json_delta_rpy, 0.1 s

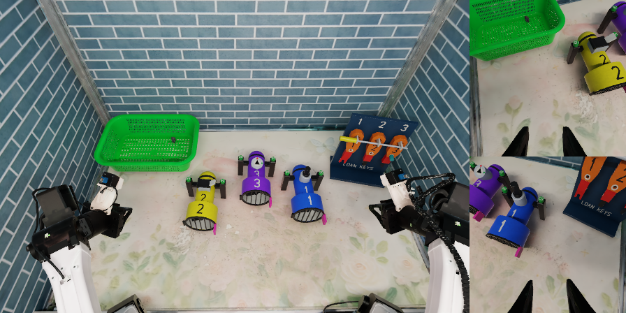R 251 -346 222, 68 23 -69, 32 -95 0, 35. L 247 344 225, 69 -22 -69, -32 -95 -1, 33. Camera -106 45 886, 63 0 -78, -1 -100 0

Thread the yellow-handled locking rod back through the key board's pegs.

{"left": {"position": {"x": 0.1, "y": 0.3, "z": 0.0}}}
